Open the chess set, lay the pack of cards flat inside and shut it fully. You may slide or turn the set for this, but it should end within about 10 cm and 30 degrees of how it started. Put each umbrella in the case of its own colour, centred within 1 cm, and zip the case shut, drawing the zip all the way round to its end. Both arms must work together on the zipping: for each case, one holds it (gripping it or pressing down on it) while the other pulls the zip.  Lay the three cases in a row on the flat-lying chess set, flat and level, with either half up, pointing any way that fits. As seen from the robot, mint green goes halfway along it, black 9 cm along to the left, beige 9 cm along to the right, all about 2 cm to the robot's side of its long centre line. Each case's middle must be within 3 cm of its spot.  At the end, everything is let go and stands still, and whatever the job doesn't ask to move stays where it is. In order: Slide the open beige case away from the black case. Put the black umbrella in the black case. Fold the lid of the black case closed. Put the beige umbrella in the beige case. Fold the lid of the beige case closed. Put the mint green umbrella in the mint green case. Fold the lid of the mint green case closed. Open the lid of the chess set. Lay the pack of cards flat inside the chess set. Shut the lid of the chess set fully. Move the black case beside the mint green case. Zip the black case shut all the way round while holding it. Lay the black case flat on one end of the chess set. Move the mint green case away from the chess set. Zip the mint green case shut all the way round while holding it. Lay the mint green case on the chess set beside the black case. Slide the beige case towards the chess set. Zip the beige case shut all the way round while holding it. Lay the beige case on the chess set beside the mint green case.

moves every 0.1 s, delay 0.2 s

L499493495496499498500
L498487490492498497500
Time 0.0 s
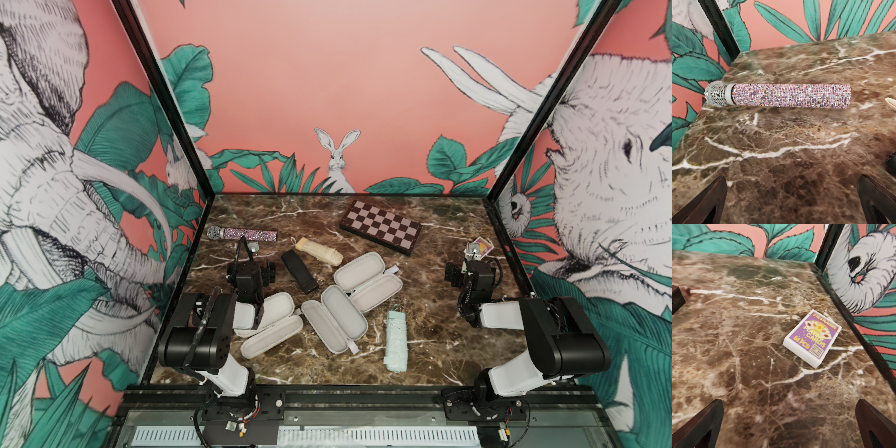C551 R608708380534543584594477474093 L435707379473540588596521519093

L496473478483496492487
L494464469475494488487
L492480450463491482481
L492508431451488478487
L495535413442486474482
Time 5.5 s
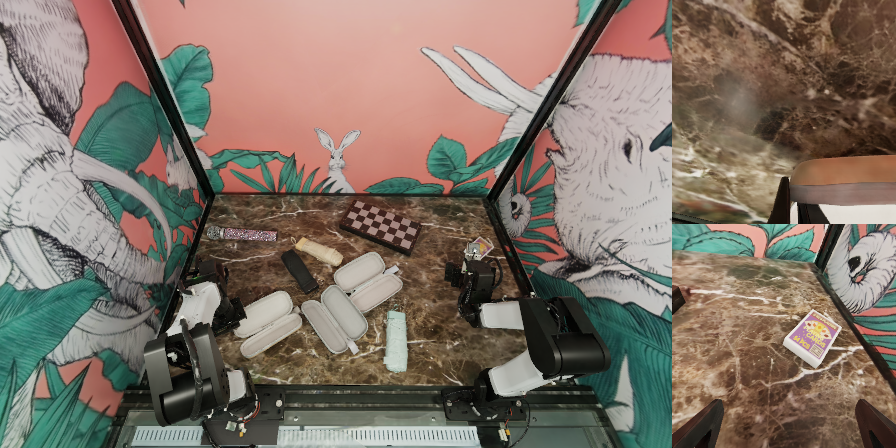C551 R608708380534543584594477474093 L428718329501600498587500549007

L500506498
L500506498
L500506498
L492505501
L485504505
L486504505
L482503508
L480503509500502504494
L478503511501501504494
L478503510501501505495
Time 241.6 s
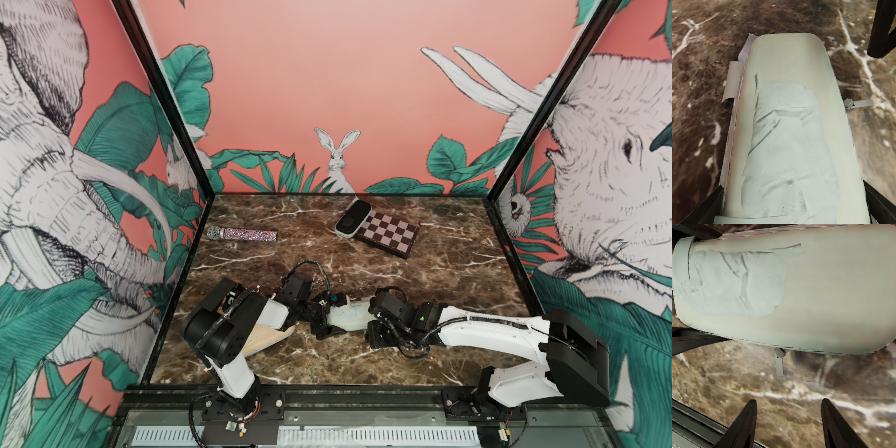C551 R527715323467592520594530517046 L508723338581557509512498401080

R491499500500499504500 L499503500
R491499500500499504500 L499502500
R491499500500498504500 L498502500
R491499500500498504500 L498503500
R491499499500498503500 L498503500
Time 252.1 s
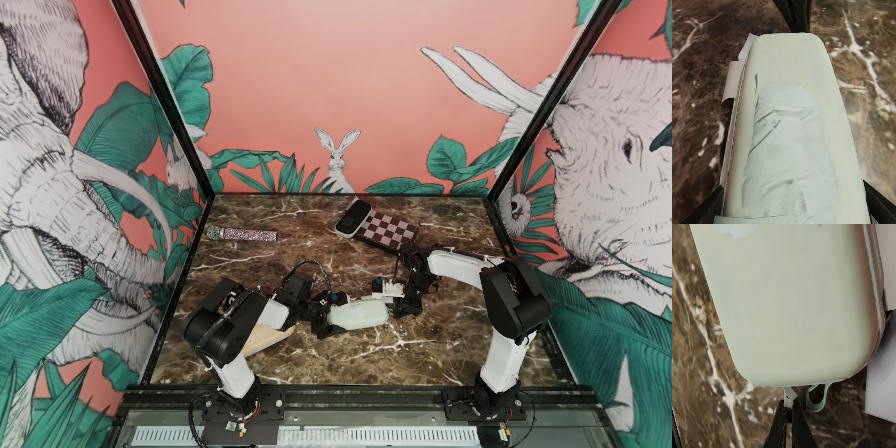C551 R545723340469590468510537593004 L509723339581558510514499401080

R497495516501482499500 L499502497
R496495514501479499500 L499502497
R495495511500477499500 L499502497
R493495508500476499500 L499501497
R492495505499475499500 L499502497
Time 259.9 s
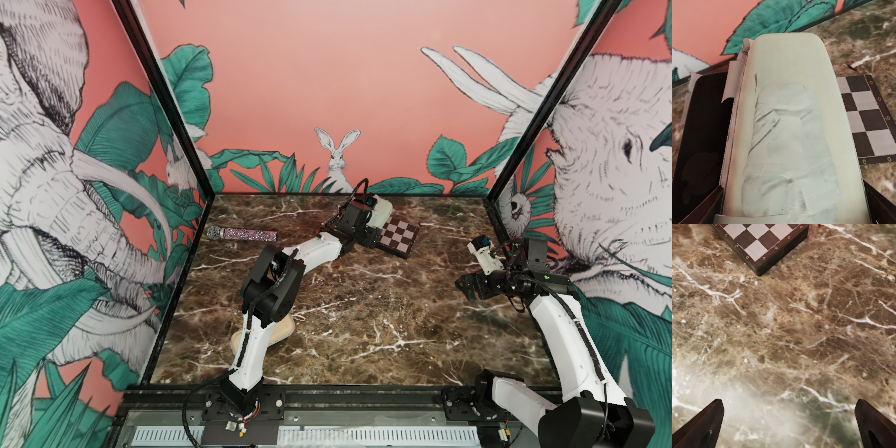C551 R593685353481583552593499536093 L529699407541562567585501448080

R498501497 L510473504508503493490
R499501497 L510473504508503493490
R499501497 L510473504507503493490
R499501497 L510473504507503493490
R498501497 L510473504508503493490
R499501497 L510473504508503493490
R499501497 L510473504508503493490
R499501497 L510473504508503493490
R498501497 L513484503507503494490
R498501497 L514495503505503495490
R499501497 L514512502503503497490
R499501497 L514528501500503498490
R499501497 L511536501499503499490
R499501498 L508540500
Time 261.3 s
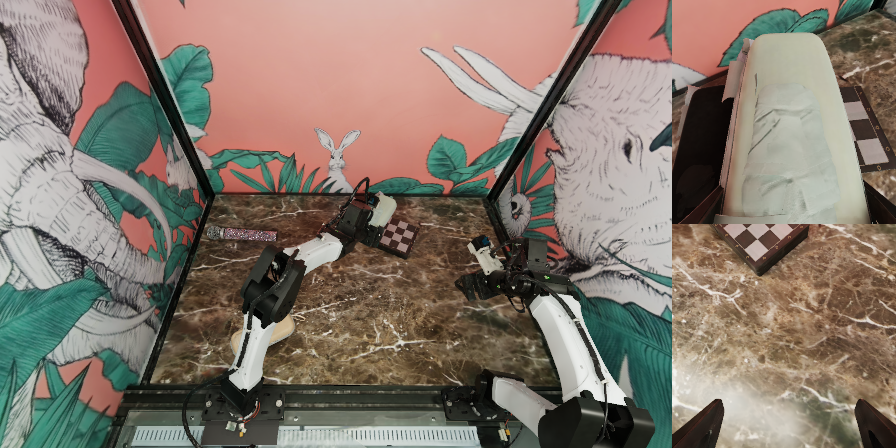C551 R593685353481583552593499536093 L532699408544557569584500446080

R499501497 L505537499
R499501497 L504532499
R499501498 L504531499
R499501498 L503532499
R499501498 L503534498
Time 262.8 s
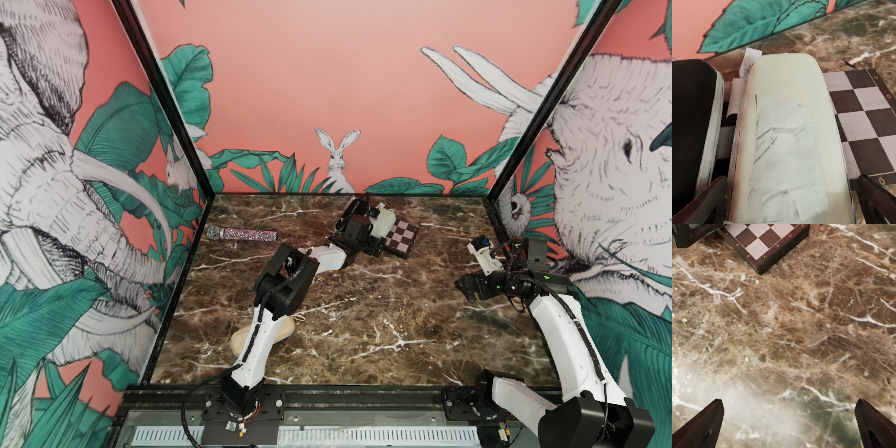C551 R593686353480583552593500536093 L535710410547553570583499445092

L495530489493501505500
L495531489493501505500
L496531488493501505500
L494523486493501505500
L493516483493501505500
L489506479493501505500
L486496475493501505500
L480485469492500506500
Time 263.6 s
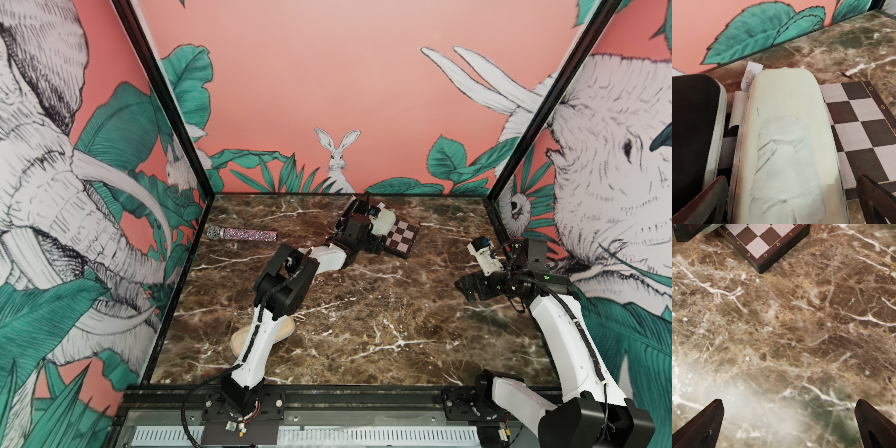C551 R593686352480584551593500536093 L535708410548552571583499445092

L475481464492500506500
L471489461490500507500
L471498462489500508500
L476514469489500509500
L480526475488500509500
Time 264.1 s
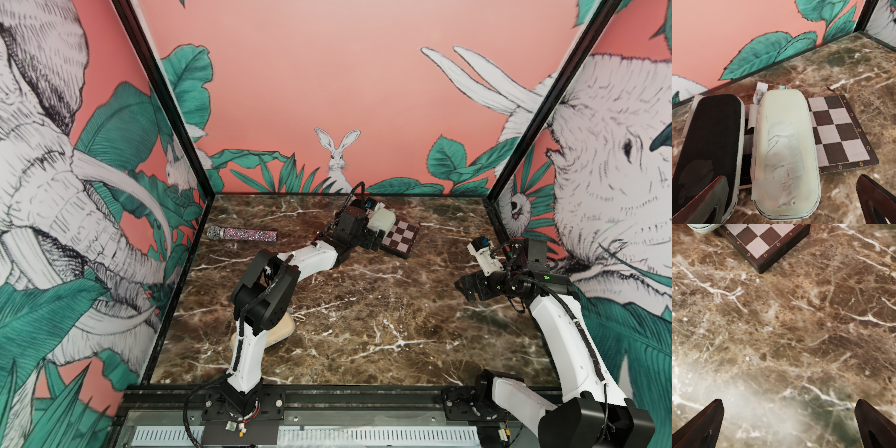C551 R593686352480584551593500536093 L529689402549549572583499445092

L485535481488500509500
L487537485489500509500
L489535487490500508500
L489533488491500507500
L490532488491500507500
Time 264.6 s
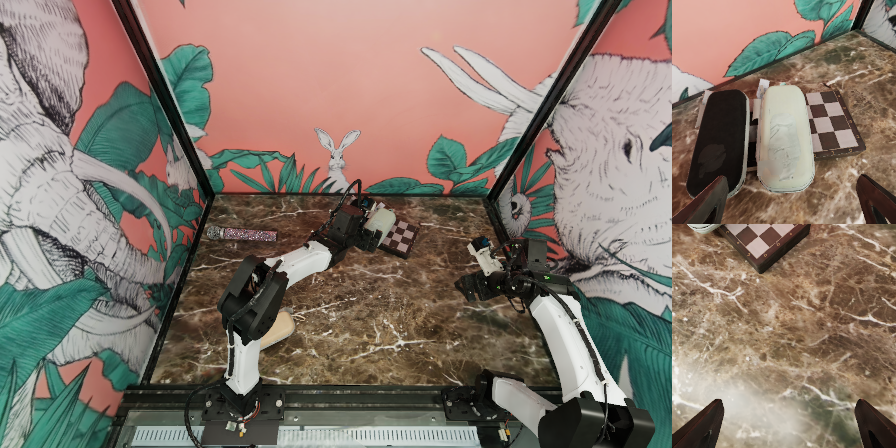C551 R593686352480584551593500536093 L527687399548552571583499445092

L490532488491500507500
L490531488491500507500
L490531488492500507500
L490530489492500506500
L490530489492500506500
L490529489492500506500
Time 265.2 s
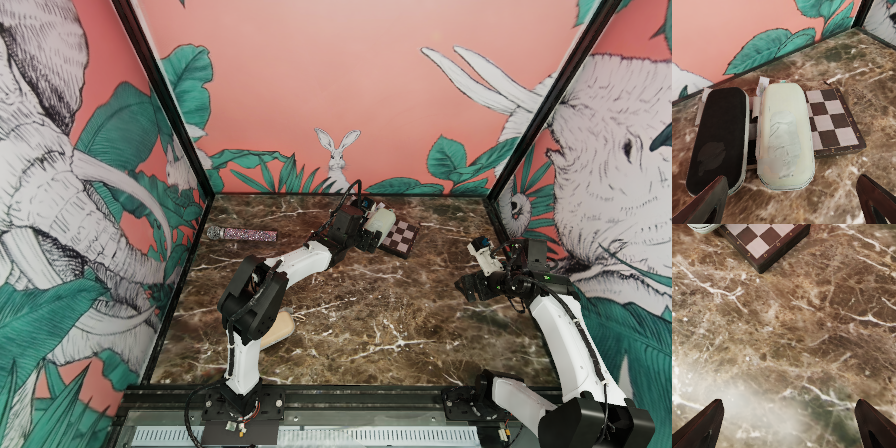C551 R593686352480584551593500536093 L527688398547553570583499445092

L490529489492500506500
L491529489492500506500
L490529489492500506500
L490529489492500506500
L490529489492500506500
L490529489492500506500
L490529489492500506500
L492525490493500506500
L495516494495500504500
L498508497498500502500
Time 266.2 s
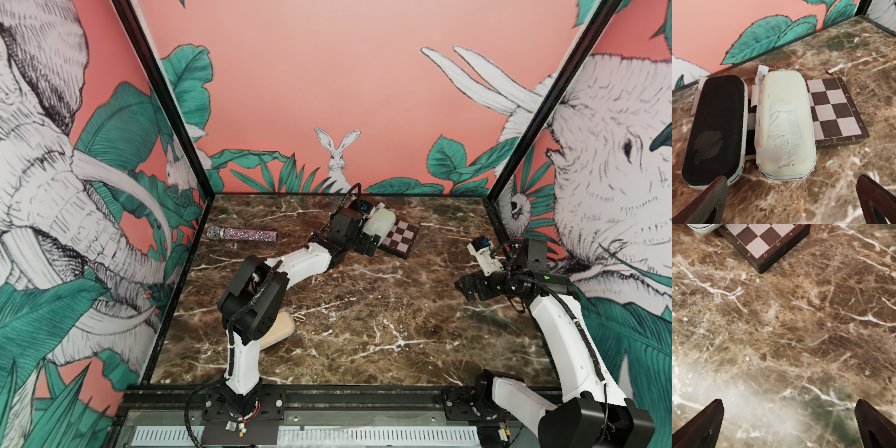C551 R593686352480584551593500536093 L525693396546558568583499445092

L498505499
L499505499
L499504500
L499504500
L499504500
R491500501501496501500 L490502497498498502500
R481501502501492502500 L481500495498497503500
R460503504503483504500 L460494489496494504500
R443504506504476505500 L443488486496492505500
R428505507505471507500 L427484483494490506500
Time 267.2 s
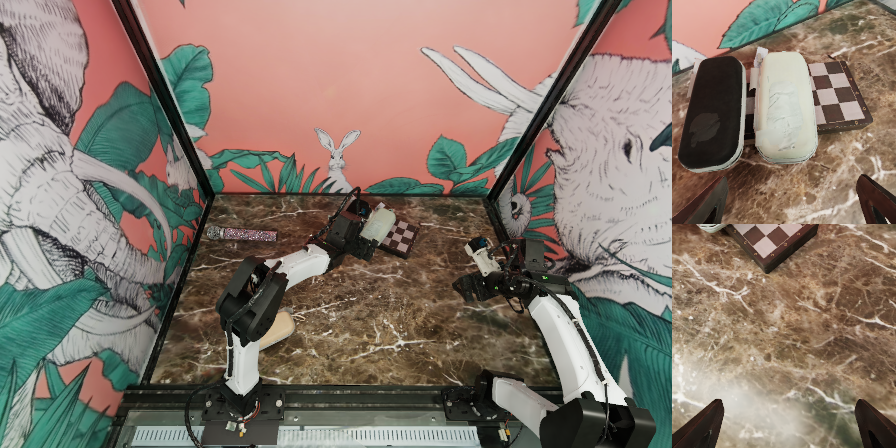C551 R588686352475583550591501542093 L521694393543562566584500445092

R422506509506468508500 L422484479493489507500
R419506509507468509500 L421491473491490508500
R418505508507468509500 L422498467489491509500
R416504506508468510500 L423504463487491508500
R415503505508468511500 L425506460486492507500
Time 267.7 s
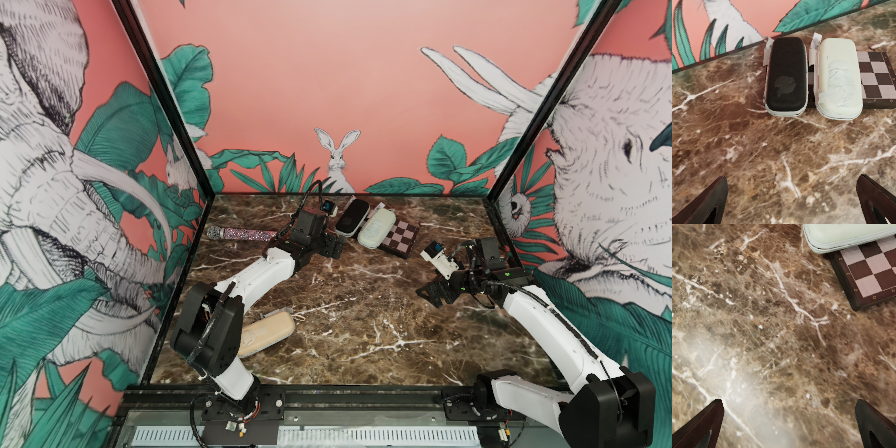C551 R556690351449578535564508576093 L490684386529566569592501461092

R415501504510468512500 L427509456485492506500
R413497505511468513500 L428510454485493505500
R412495503511468514500 L432513451485493503500
R411496500511467515500 L435514450484494502500
R412497495509467516500 L448515455485496501500
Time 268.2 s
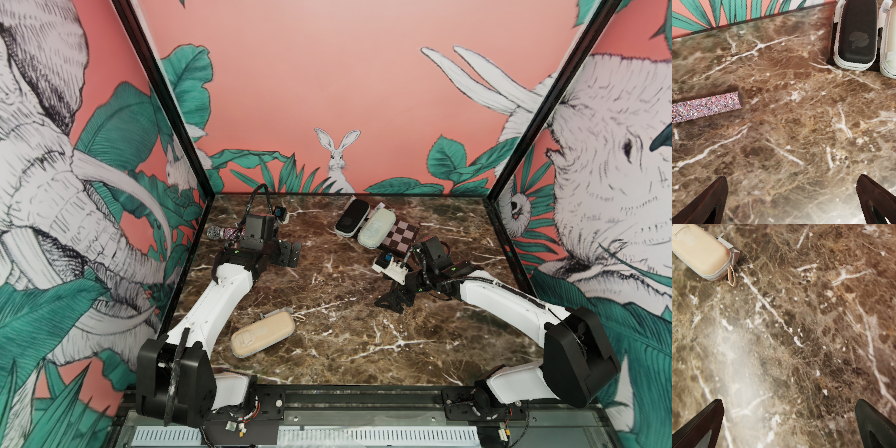C551 R524697347431571511527512595093 L457681372513575565598502479092

R413498490508467516500 L460514461487499500500
R414496485507467516500 L479514471489502499500
R414495481507466516500 L491513479491504499500
R419502478505467516500 L500511487494505499500
R424511475503468515500 L503509492495504499500
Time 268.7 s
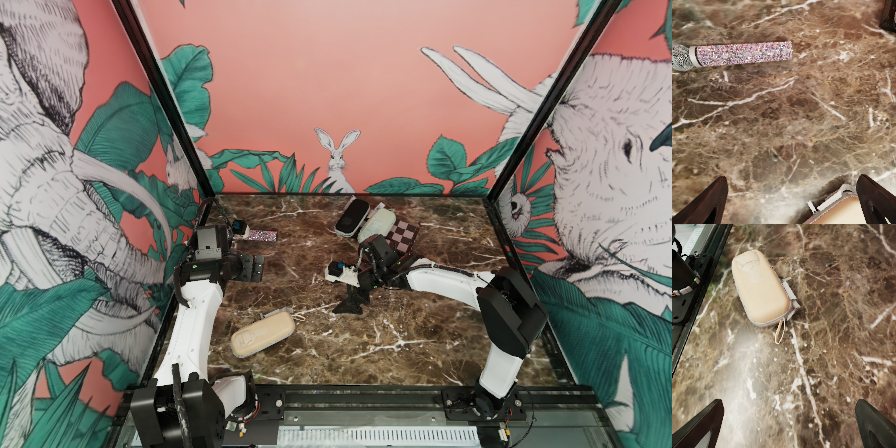C551 R491700342422560483485509598093 L438682360506581558599501488092

R440519475502473512500 L503507495496503499500
R452520478501477510500 L503506496497503499500
R470514483501483507500 L503505497497503499500
R481507490501488505500 L503505497497502499500
R492504493500493503500 L502505497497502499500
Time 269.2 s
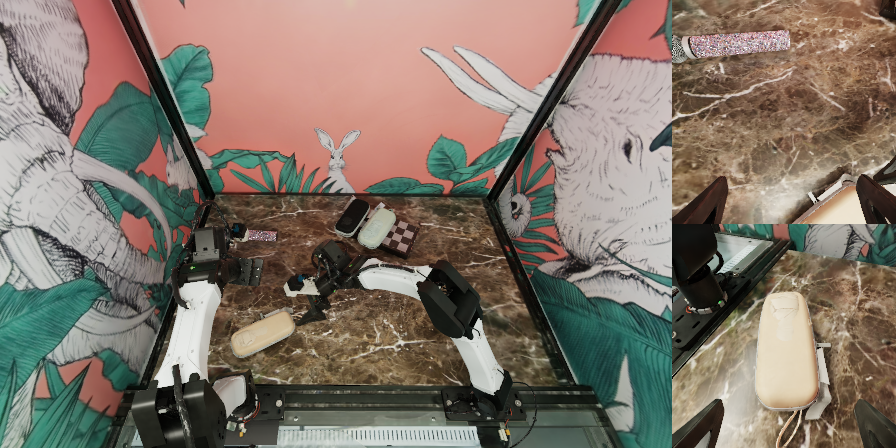C551 R467706334423549459454502589093 L439683359507582556599501486092

R496504495500495502500 L502505498498502499500
R497506495499496501500 L502505498498502499500
R497507496499497500500 L502504498498502499500
R497507496 L502504498498502499500
R497508497 L502505498498502499500
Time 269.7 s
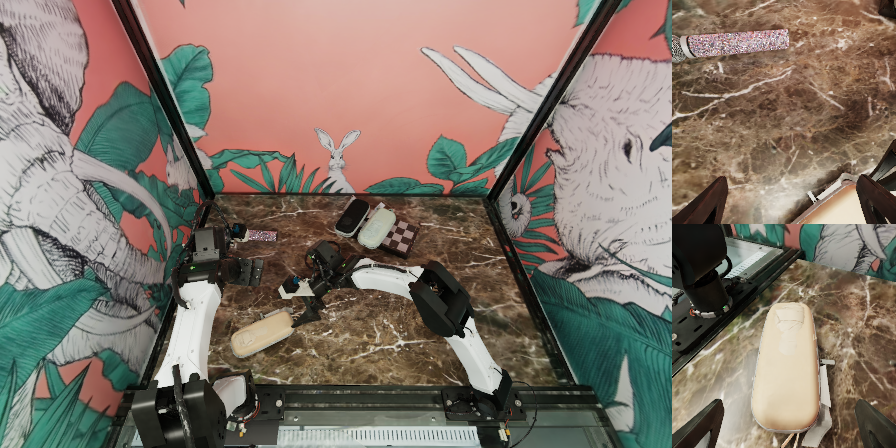C551 R465705333424547456451501587093 L439683359507582556599501486092

R497507497 L502505498498502499500
R497507497 L502505498498502499500
R497507497 L502504498
R497507497 L502505498
R497507497 L501504498
R497507497 L501505498
R498506497 L501505498
R498505497 L501504498
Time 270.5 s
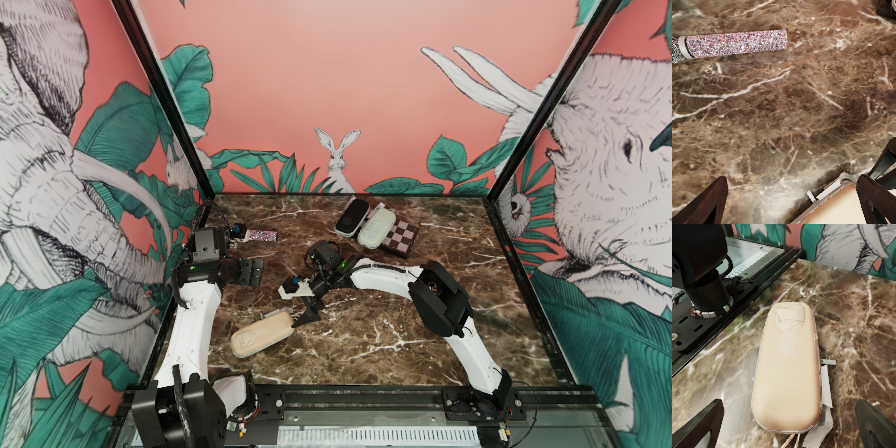C551 R465705333424547456450501587093 L439683359508582556599500485092

R498505497 L501504498
R498505497 L501504498
R497505497 L501504498
R497505497 L501504498
R498505497 L501504498
R499503498 L501504499
R499503498 L501504499
R499503498 L501503499
R499503499 L500503500
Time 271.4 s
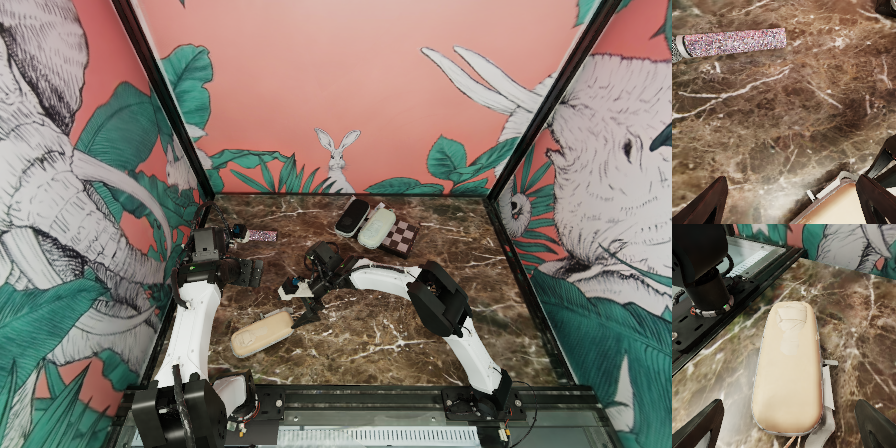C551 R465706333424547455450501586093 L439683358509583556599500485092

R499503498 L500503500
R499503498 L500503500
R494512496500497500500 L500503500
R489521493500496500500 L500503500
R486530491500495500500 L500503500
R486532489500495500500 L500502500
R489524493501496501500 L500502500
R490516497502498502500
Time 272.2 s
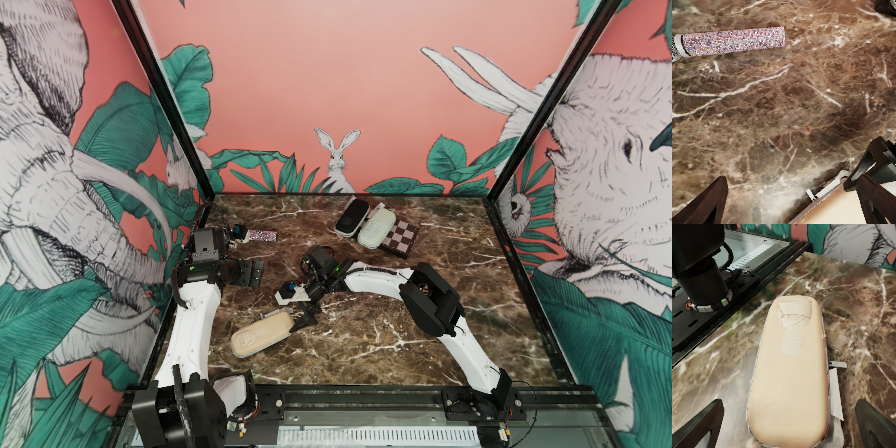C551 R462715329427548451446504584093 L439684358509583555599500484092

R491511499502499503500
R492510500502499503500
R493511499502499503500
R494512499
R494511499
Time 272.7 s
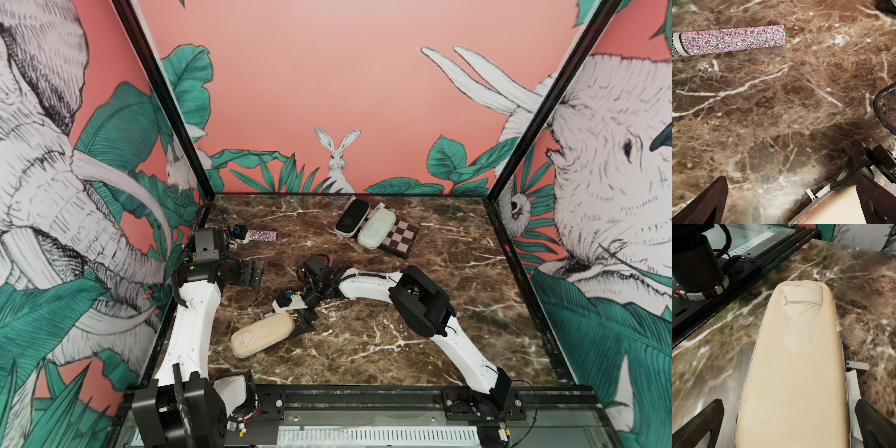C551 R460719329427548451445503583093 L439684358509583555599500484092

R495512499
R495513498
R496512498
R497510498
R497507499
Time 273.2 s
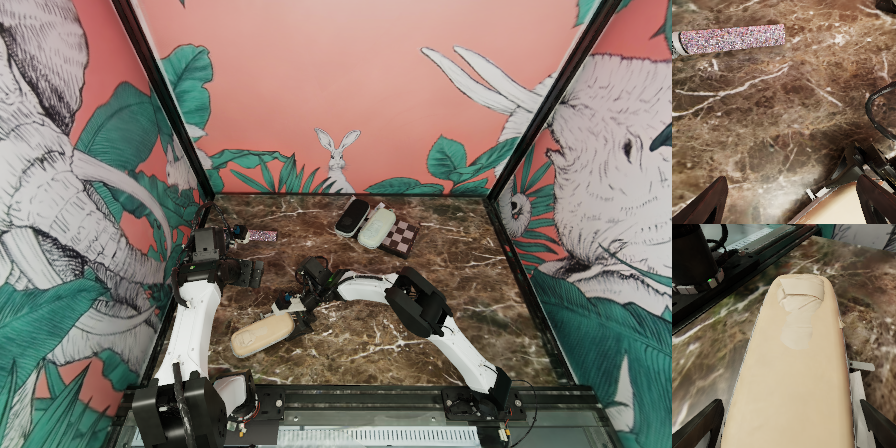C551 R459722328427547451444501583093 L439684358509583555599499484092

R498505499500500500460
R498505499500500500460
R498505499500500499460
R498506499500500499460
R498505499500500499460
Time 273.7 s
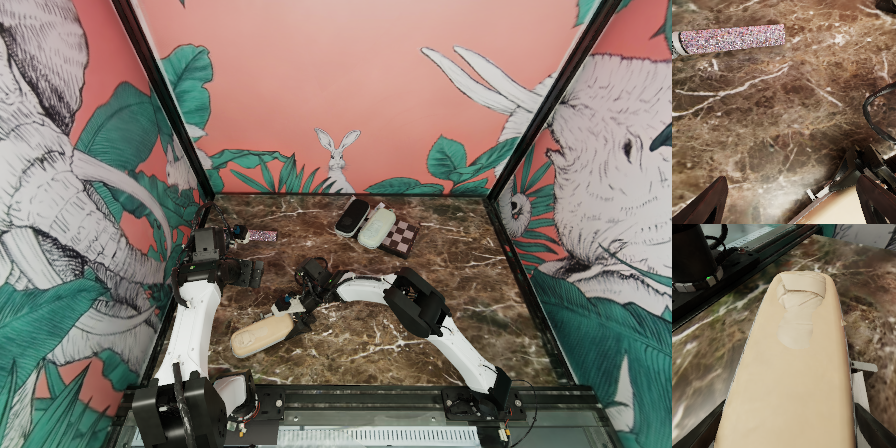C551 R459722328427547451444500583080 L439684358509583555599499484092

R498505499
R498506499
R498505499
R498505499
R498505499
R498505499
R498505499
R498505499
R498505499
R498506499
R499505499
R500505499
R500505499
R500505499
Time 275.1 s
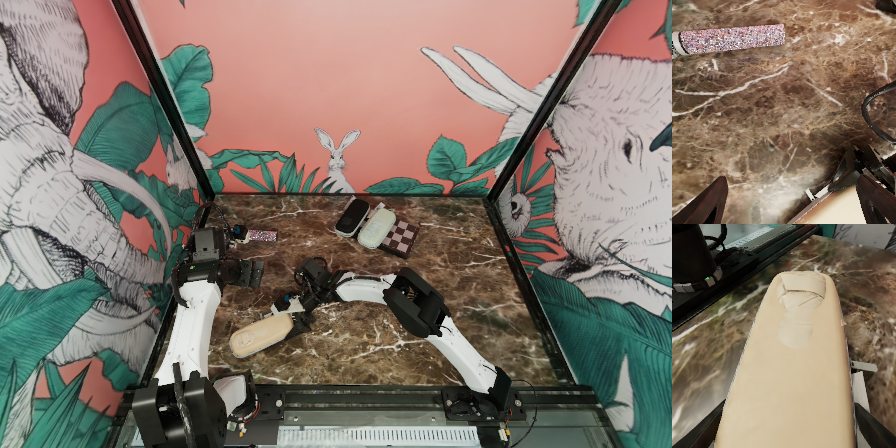C551 R458722328427547451444500583080 L439684358509583555599499484092

R500505499
R500505499
R500505499
R500505499
R500505499
R500505499
R500505499
R501505499
R501505499
R501505499
R501505499
R501495500
R502486500
R509470502499502499490
R516454503
R541455508500505499490
R563457514501508500490
R577461519503510504490 L509502500500508503494
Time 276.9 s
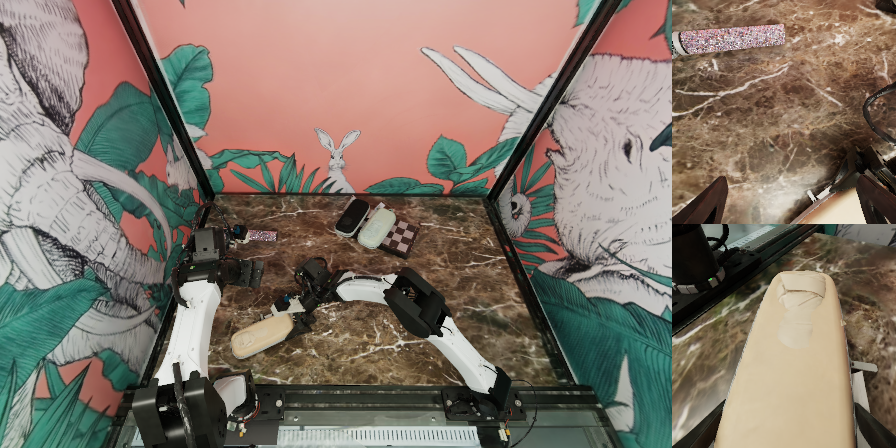C551 R462721327429550450445505583080 L439684358509583555599499484092

R579464525505510507490 L518504500500515506494
R576466522507510510490 L533508499500529512490
R573467516508508511490 L545511497501540516493
R573469509508507511490 L550514495502547520490
R573471506508506512490 L549517494503550521493
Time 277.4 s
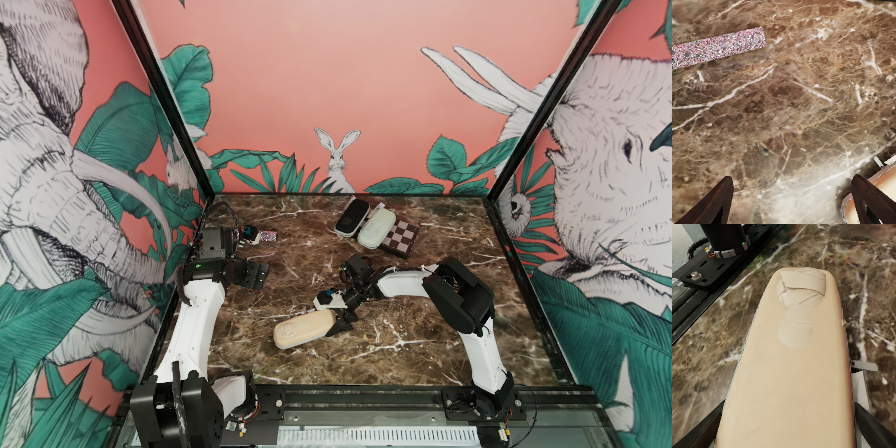C551 R496720332425554460460512591079 L449685358516584552592507462081

R565478503508506512490 L549519494505551522490
R557484500507505513490 L548520494506551521493
R536491497506501512490 L549519493508552520490
R520497497506498511490 L548518494510552519493
R507501498506497509490 L549515493511553518490
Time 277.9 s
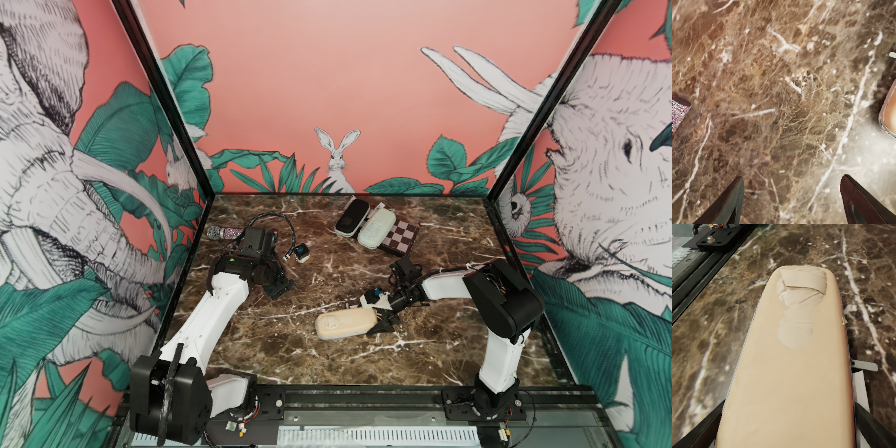C551 R524722334419552472472507596079 L474693354528588538538526411064

R503505498504498508490 L549512493512553517493
R503505497502499505490 L550507493513553516490
R504504498 L551501495515553514493
R506504498 L551509494516554512490
R506504498 L550521492515554512493
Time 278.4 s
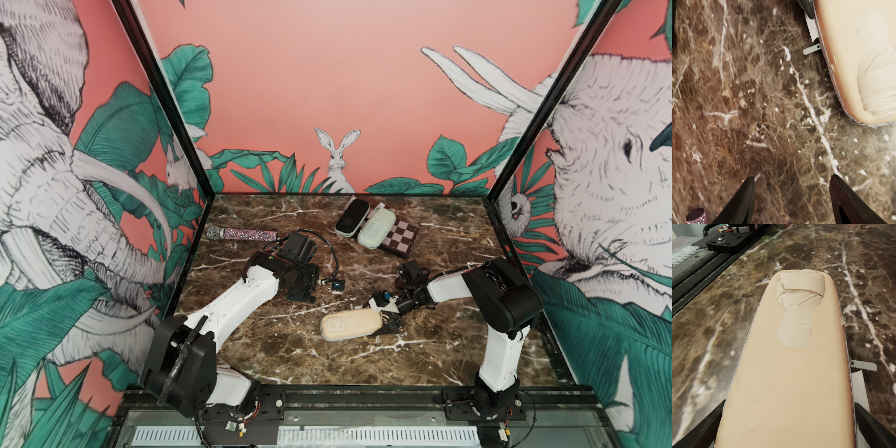C551 R524722333416546472469501595079 L493699349533591526474535410051

R506504498 L542531492513547511492
R506504498 L537533494512541508495
R506504498 L525521499511528504500
R506504498 L516513501509519502500
R506504498 L508507501506511502500
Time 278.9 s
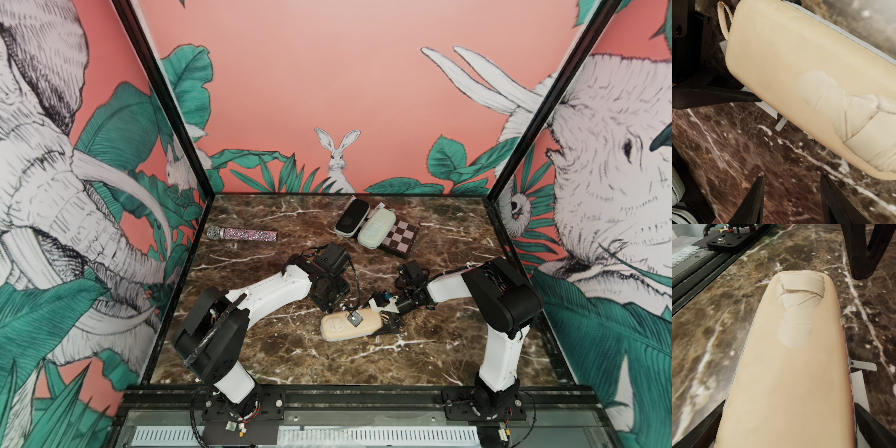C551 R523722333416546472469501595079 L509710344535592516426538444040

R506504498 L503506500503506502500
R506504498 L500506498501503502500
R506504498 L499505498
R506504498 L499505497
R506504498 L499505497
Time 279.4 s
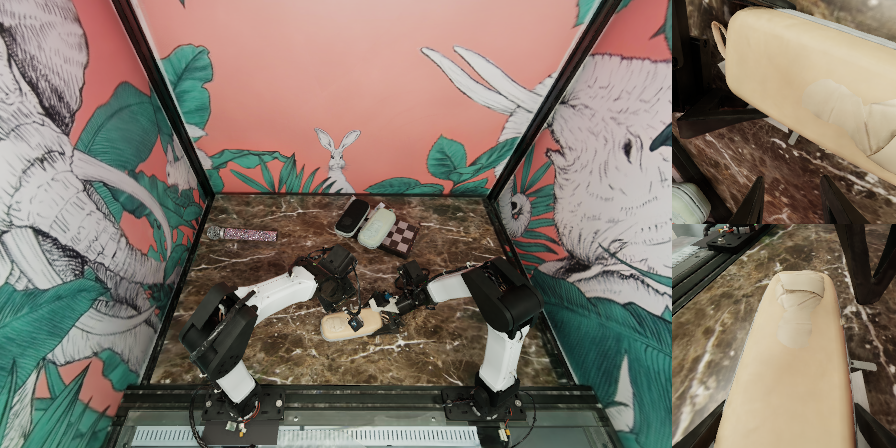C551 R523722333416546472469501595079 L511710345537591518422541453040

R506504498 L498505497
R506504498 L498505497
R506504498 L498505496
R506504498 L498505496
R506504498 L498505497
R506504498 L498505497
R506504498 L498505497
R506504498 L498505496
R506504498 L498505497
R506504498 L498505497
R506504498 L498505496
R506504498 L498505496
R506504498 L498505497
R506504498 L498505497
R506504498 L498505497
R506504498 L499505497
R506504498 L498505497
R506504498 L499505497
R506504498 L499504497
R506504498 L499504497
R505504499 L502511499499503502492
R504504499 L506517501499505502492
R504504499 L506516501499504501495
R503504499 L507514501500503500500
R502504500 L508510501
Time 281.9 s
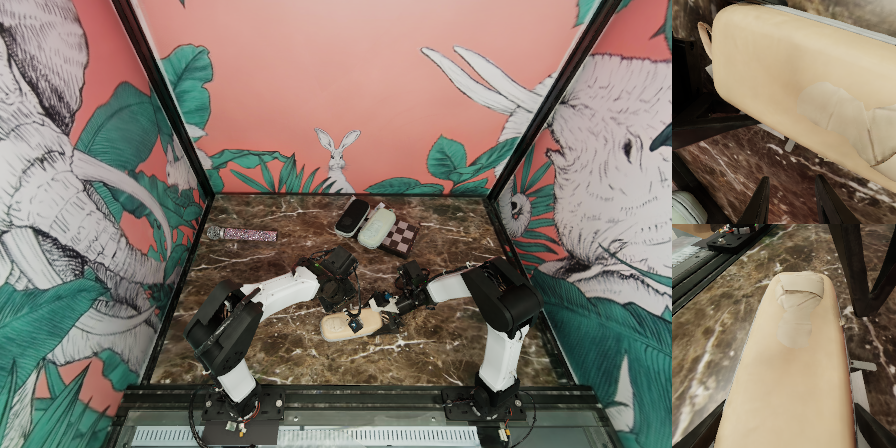C551 R523722334415545472469500595079 L511715345535592516419538455033

R502504499 L508511500
R502504500 L505512498
R502504500 L504511498
R503504499 L504510499
R503503499 L504511499
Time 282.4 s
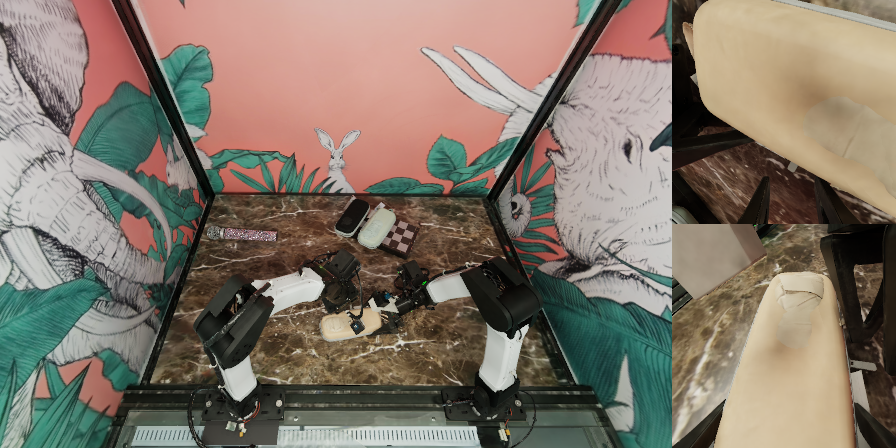C551 R523722334415545472469500595079 L513718346536592516419540456033

R503504499 L504511499
R503504499 L503510498
R503504499 L502508496
R503503499 L501506495
R503503499 L500505494
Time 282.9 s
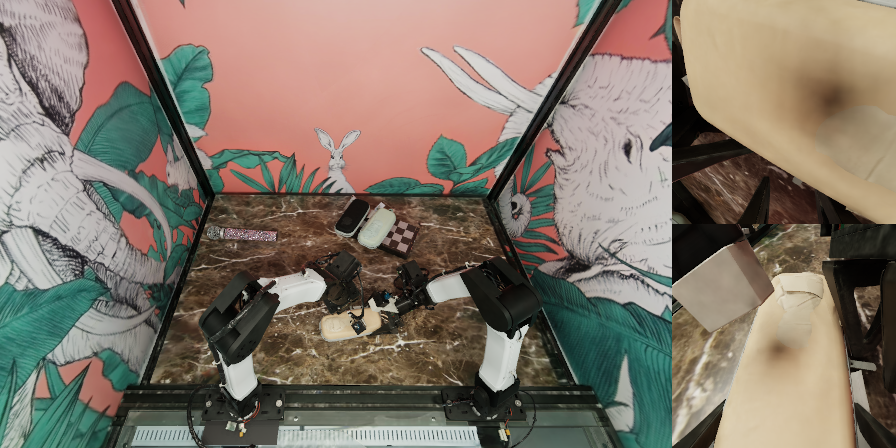C551 R523722334415545472469500595079 L515721347537591518420541457032

R503503499 L500505494
R503503499 L500505494
R504503499 L499505494
R504503499 L499505494
R503503499 L499505494
R503503499 L499505494
R504503499 L499505494
R504503499 L499505494
R503503499 L499505494
R503503499 L499505494
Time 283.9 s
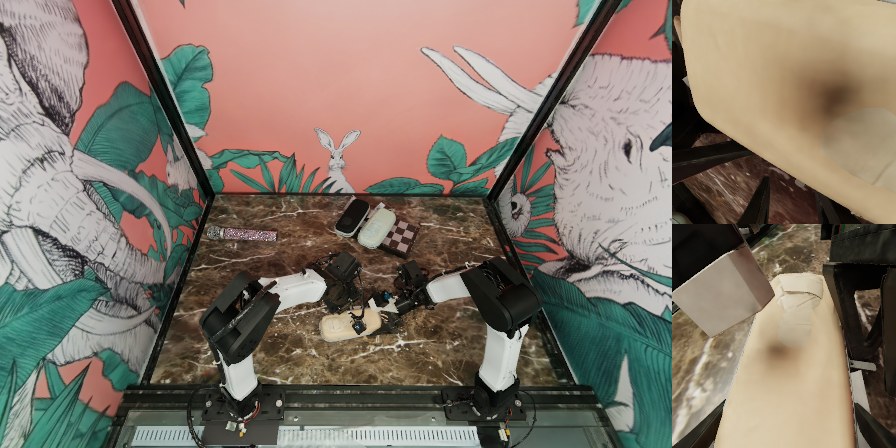C551 R523722334415545472469500595079 L515721348537591518420542457032

R503503499 L499504495
R504503499 L499504495
R504503499 L499504495
R503503499 L499504495
R503503499 L499504495
R504503499 L499504495
R504503499 L499504495
R503503499 L499504495
R503503499 L499503495
R504503499 L499503495
R504503499 L499503495
R503503499 L499503495
R504503499 L498503493498500501495
R504503499 L496503491498500501495
R503503499 L496502489498500501492
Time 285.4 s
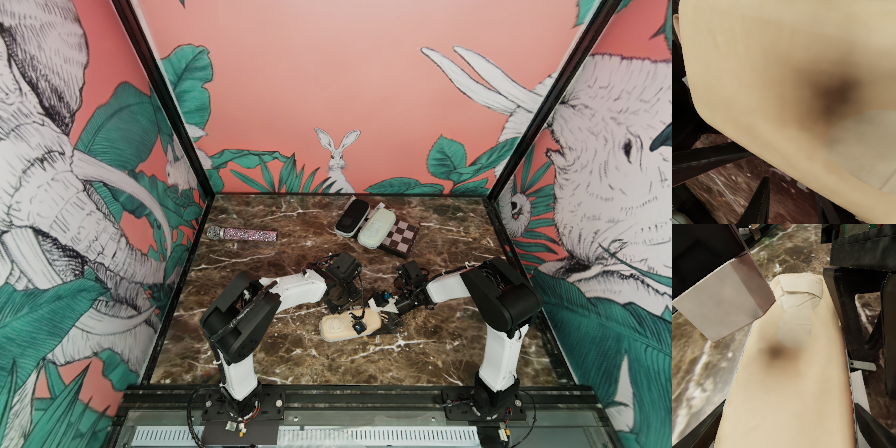C551 R523722334415545472469500595079 L515721348537591519420542457030

R503503499 L495501487498501500494
R504503499 L496500487497501500475
R504503499 L497499487497501500477
R504503500 L500497490497501499492
R504504501 L501496491497501499500
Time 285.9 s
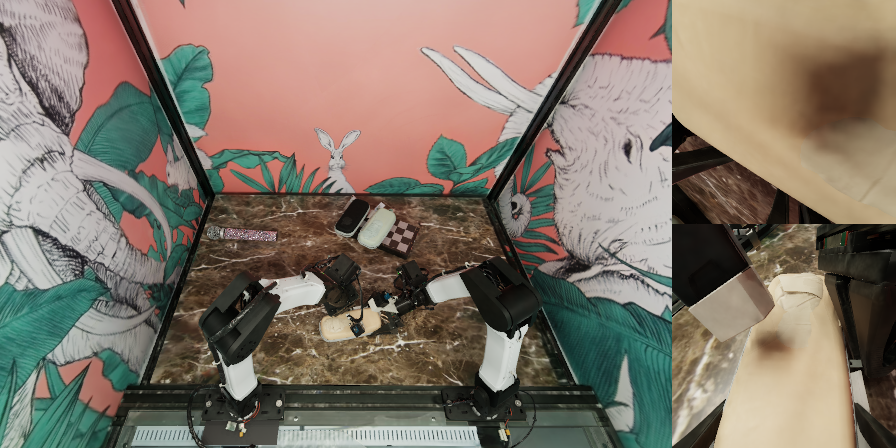C551 R523722333415545472469501595079 L513723347536591519419541457004

R504504500 L501496491497501499500
R504504500 L501496491497501499500
R504503500 L501496491497501499496
R504503501 L501496491497501499496
R504504500 L501496491497501499496
R504503501 L501496491497501499496
R504504500 L501496491497501499496
R504503501 L501496491497501499496
R504503501 L501496491497501499496
R504504501 L501496491497501499496
R504503501 L492496495497498498505
R504503501 L483497498496496498500
R504504501 L473497499493493497500
R504504501501502498490 L465498500490491497500
R505504502502501498490 L459498499486490499500
R505504502503501498490 L454498499484489502500
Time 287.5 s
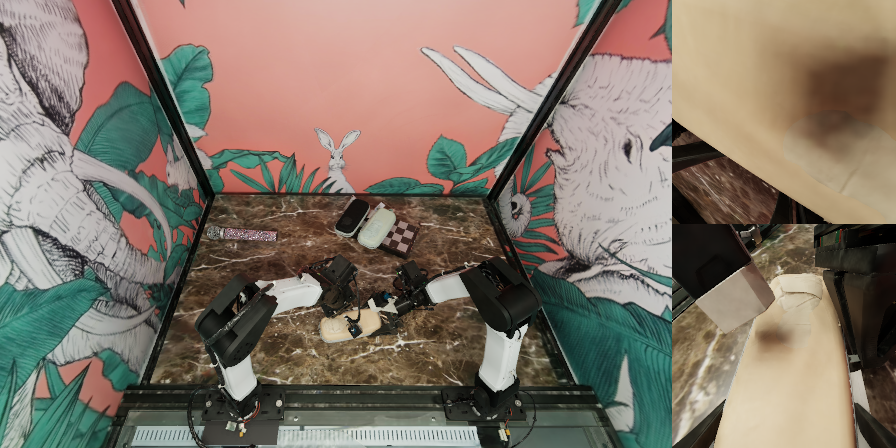C551 R522722333415544471469502595079 L510723346538591517422541454005

R506504502503501498490 L454497498485483505500
R506504502503501497490 L454497497487478506500
R506504502503501497490 L459497497490472507500
R506504502503501497490 L463497497493467506500
R506504502503501498490 L469497496494465505500
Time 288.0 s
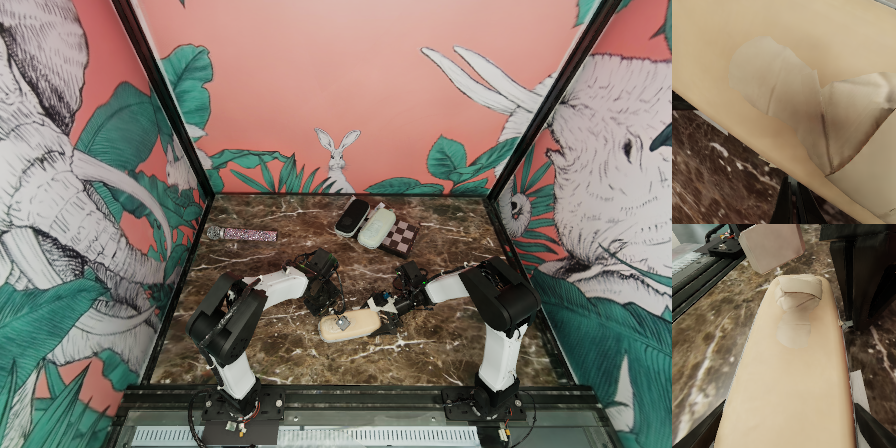C551 R522722333415544471469503595079 L499723344537592507434532432005

R506504502503501498490 L472497495494464504500
R505503502503501497490 L475497494494463502500
R505503502502501497490 L477497494494463501500
R505503502502502497490 L479497492494463500500
R505503503502502497490 L481497491494463499500
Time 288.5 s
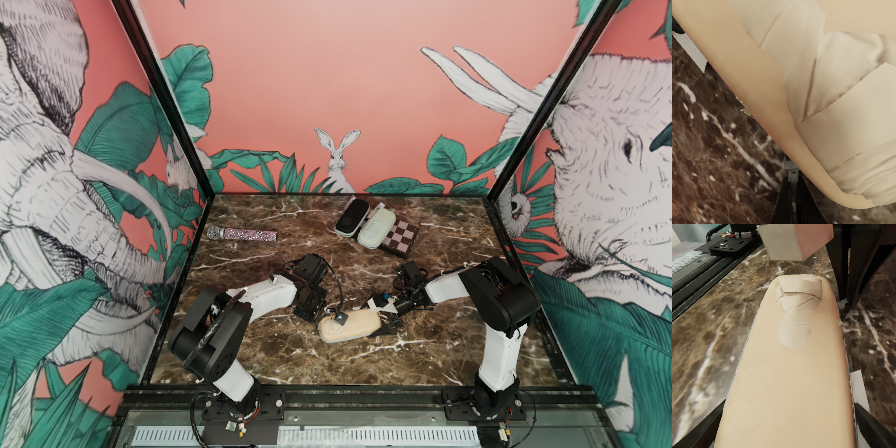C551 R522722333415544471468502595079 L492723341531594513462525411004

R505503502502502497490 L482497489495463498500
R505503502502502497490 L484497487495463498500
R505503502502502497490 L487497486495464498500
R506503502502502497490 L490497486495464498500
R506504502502502497490 L492497485495464498500
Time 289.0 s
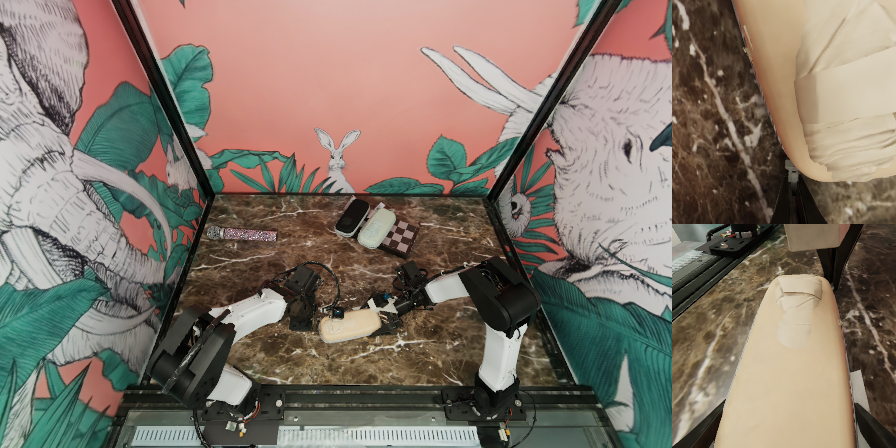C551 R522722333415544471468501595079 L486723336526595519502519402004

R506504502502502497490 L494497484495463498500
R505504502502502497490 L496497482495463497500
R505503502502502497490 L498497482495463496500
R505504502502502497490 L500497481495467495500
R506503502502502497490 L501497481494471495500
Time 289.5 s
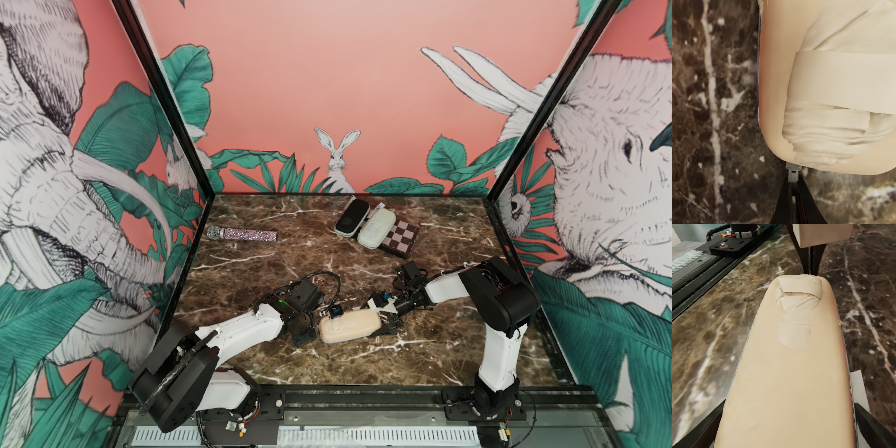C551 R522722333415544471468501595079 L485723327519596521539512409004

R506503502502502497490 L502497484495470495500
R506504502502502497490 L503497486496467496500
R505503502502502497490 L505497488498464496500
R505503502501502497490 L505497490498462496500
R506504502501502497490 L506497492499460496500
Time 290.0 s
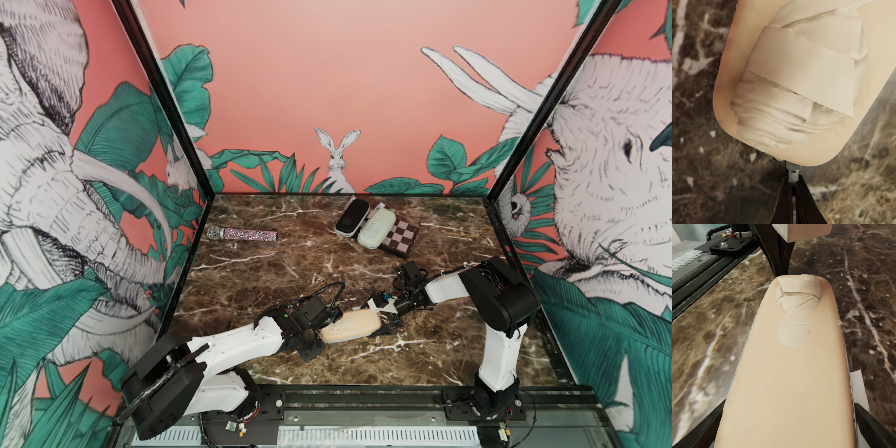C551 R522722333415544471468501595079 L489723318518596519566503425004

R506504502501502497490 L507497493498460496500
R506503503501503497490 L510497495499460495500
R506503503501503497490 L511497495498460495500
R506503503501503497490 L514497495498461494500
R506503503501503497490 L517497495498461493500
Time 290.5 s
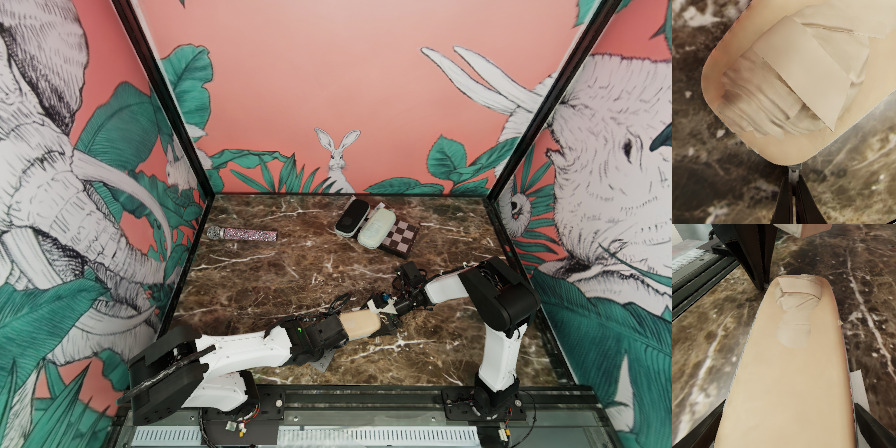C551 R522722332415544470466500594079 L494722314513596526592498462004

R506503503500503496490 L519496497498462493500
R506503503500503496490 L520496498498462492500
R506503504500504496490 L524496500498467490500
R506503504500504497490 L529496502498472487500
R506503504500504497490 L536495504498482484500
